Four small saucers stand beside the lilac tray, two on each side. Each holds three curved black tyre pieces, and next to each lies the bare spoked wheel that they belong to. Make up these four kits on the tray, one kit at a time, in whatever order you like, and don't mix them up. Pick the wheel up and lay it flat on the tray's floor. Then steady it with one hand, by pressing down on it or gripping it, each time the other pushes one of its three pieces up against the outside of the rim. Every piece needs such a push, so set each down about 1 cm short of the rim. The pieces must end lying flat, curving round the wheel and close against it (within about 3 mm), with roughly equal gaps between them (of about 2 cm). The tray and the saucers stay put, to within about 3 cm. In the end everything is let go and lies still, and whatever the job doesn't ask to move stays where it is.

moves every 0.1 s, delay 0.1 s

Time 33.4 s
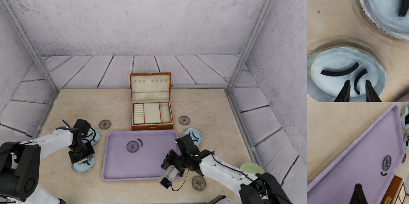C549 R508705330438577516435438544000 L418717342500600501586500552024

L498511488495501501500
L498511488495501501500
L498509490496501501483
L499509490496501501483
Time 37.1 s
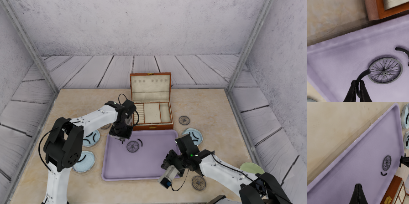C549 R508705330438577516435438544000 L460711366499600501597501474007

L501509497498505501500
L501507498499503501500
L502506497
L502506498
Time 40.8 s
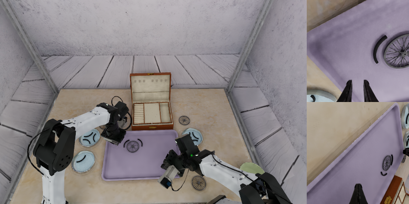C549 R508705330438577516435438544000 L450710360496600497593502463021

L463484489504512497500
L463482492505512497500
L466483492505512497500
L465485491505513497500
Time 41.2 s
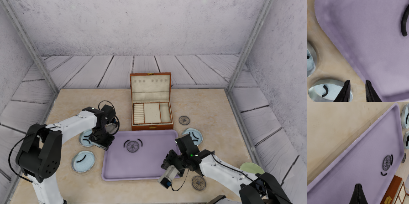C549 R508705330438577516435438544000 L437709354496600495590501456024

L464486489505513497500
L465487489505513497500
L464488490505513498500
L466489491505513498500
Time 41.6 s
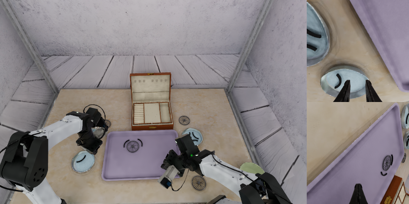C549 R508705330438577516435438544000 L424708348497600495586500449024

L468491491505513498500
L477491495505511498500
L484495498505511498500
L489499500505511499500
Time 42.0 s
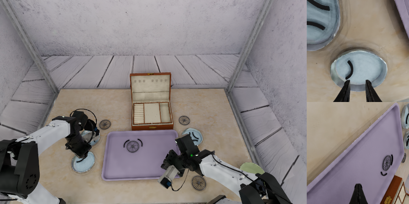C549 R508705330438577516435438544000 L414709344497600496582500443024

L489501499505510499500
L490500501505508499500
L491497503506507499500
L495494506506505499500
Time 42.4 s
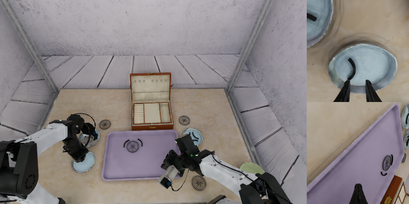C549 R508705330438577516435438544000 L411712342497600495578499437024

L497495506506506499500
L499496506505506499500
L499498505505507499500
L499499504504507499500
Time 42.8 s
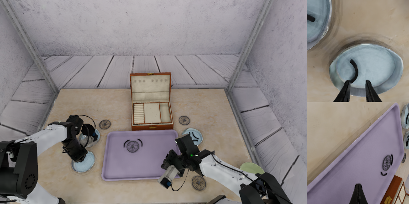C549 R508705330438577516435438544000 L410714342497600497575500434024

L499498504504506499500
L499496505504505499500
L499495504503503499500
L499494504503502499500
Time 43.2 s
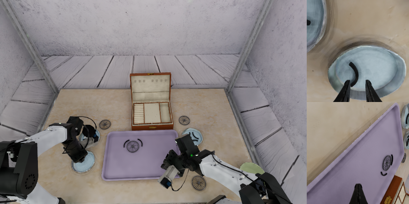C549 R508705330438577516435438544000 L410715342497600498572501431024

L499494503502502499500
L499494503
L499494503
L500494502
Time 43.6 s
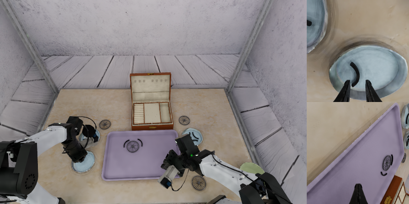C549 R508705330438577516435438544000 L410715343497600498571501430024

L501494502
L501495502
L501497501
L501498501
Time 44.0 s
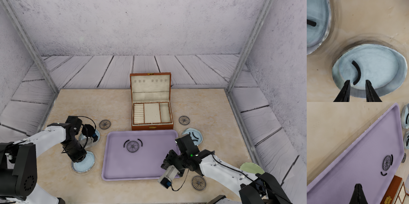C549 R508705330438577516435438544000 L410714343497600500570502429024

L501499501
L501499501
hold
hold
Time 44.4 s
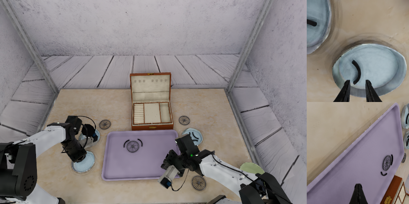C549 R508705330438577516435438544000 L410714343497600500570502429024

hold
L502503501
L503507502
L502511502
L502515501
L502519498
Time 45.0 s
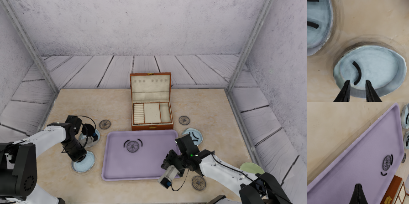C549 R508705330438577516435438544000 L410714344498600501570502429024

L502522494497499500500
L502521492496499500500
L502518492496499500500
L502514493497500500500
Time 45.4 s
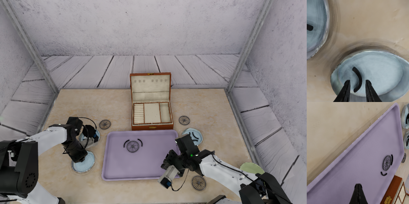C549 R508705330438577516435438544000 L410717344498600501571502429024

L502512493
L501512493
L501512493497500500500
L501512493497500500500
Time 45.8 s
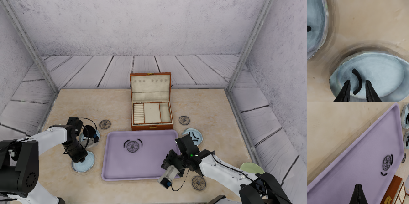C549 R508705330438577516435438544000 L410717344498600501571502429024

L501512492496500500500
L501509493497500500483
L501509493497500500483
L501507493497500501492
